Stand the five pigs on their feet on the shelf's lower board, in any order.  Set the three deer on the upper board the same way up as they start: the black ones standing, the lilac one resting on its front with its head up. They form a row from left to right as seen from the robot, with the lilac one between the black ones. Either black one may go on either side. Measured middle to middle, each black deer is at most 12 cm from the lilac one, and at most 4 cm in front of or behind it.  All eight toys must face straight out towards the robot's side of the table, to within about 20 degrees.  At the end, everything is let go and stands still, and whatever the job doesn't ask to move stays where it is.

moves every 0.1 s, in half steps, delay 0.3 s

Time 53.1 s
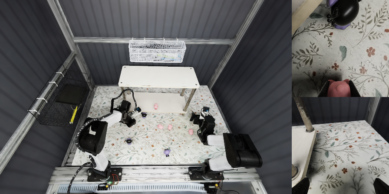C550 R606695375516533593598500483094 L482716366541587526559496420028

L537444509543538445500
L534442502543538445500
L532444492541538444500
L529446482538538443500
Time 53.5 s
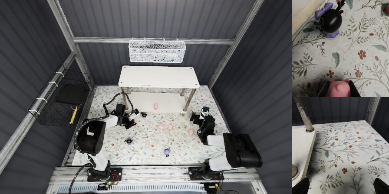C550 R606695375516533593598500483094 L484716365562573529547494412028

L525456473534536443500
L524466465529536443500
L521470473524530456500
L518474481524524465500
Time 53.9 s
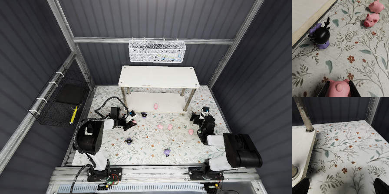C550 R606695375516533593598500483094 L486713363581552527534496406028

L515478489524520470500
L511490486519518474500
L509494487516514477500
L507492492516512482500
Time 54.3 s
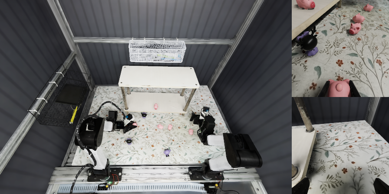C550 R606695375516533593598500483094 L488713359590537522525496403028

L506494495514510487500
L505500498510508489500
L505500496507506492500
L505502496506504495500
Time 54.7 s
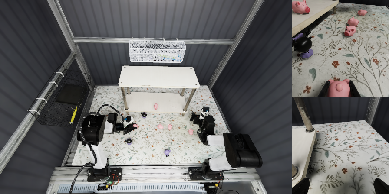C550 R606695375516533593598500483094 L489715357594529519521498402028

L503504497
L503504497
L503504497
L500504496
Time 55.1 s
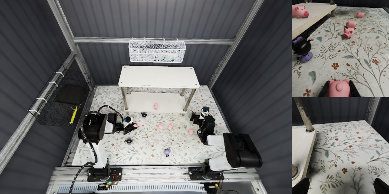C550 R606695375516533593598500483094 L489715358595527518519501402028

L502504495
L502504495
L500504496
L500504496
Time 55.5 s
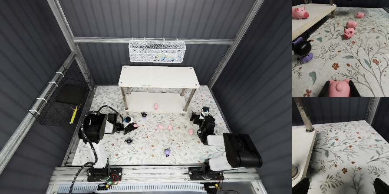C550 R606695375516533593598500483094 L489715358595526518519501402028

L501504497
L500504496
L500504496
L501504497
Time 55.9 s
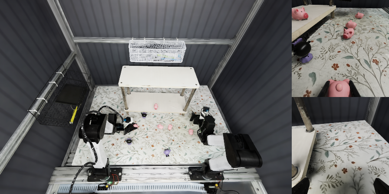C550 R606695375516533593598500483094 L489714358595525518518502402028

L501504497
L501504497
L501506497
L501510497496500500508
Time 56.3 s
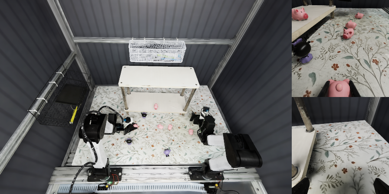C550 R606695375516533593598500483094 L489714358595525518518502402028

L497512497
L493512499
L488512499
L484514498495498504500
L479514498495496504500
L478516501496496506500
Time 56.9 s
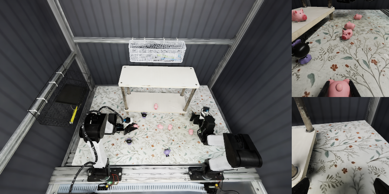C550 R606695375516533593598500483094 L489714357596523517516503401028

L479516503496494506500
L480516505497494508500
L485516507497494508527
L488516508496494511527
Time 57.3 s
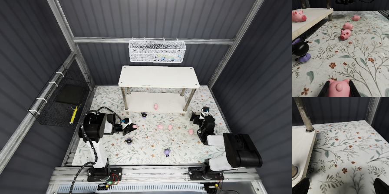C550 R606695375516533593598500483094 L488714356596521516516502401028

L491508509501496506515
L494496511506498504500
L495496513
L495496513
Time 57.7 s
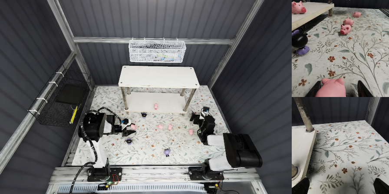C550 R606695375516533593598500483094 L486717355596524516517499401054

L495494513
L496494511
L499494507
L500494504
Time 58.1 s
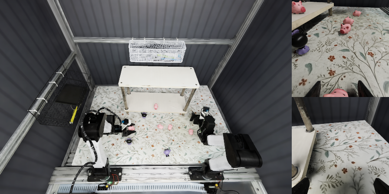C550 R606695375516533593598500483094 L486718355595525517518500402054

L500494504
L500494504
L501492502
L501492502
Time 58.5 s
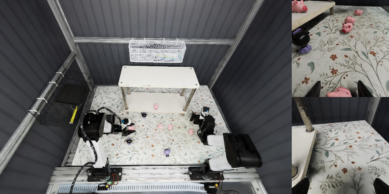C550 R606695375516533593598500483094 L485718356595526518518500402054

L503492501
L503492501
L502494499
L502494499
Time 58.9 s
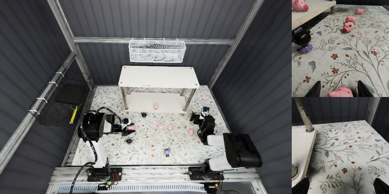C550 R606695375516533593598500483094 L485718356595527518519500402054

L502494499
L502494499
L502494499
L502496499
L502496499
L502496499
L502496499
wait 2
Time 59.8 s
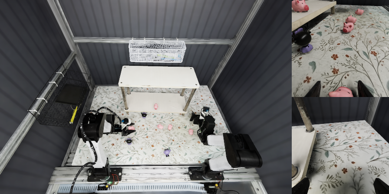C550 R606695375516533593598500483094 L485717356595526518519500402054

hold
hold
L501500502500500500513
L500500500500500500513
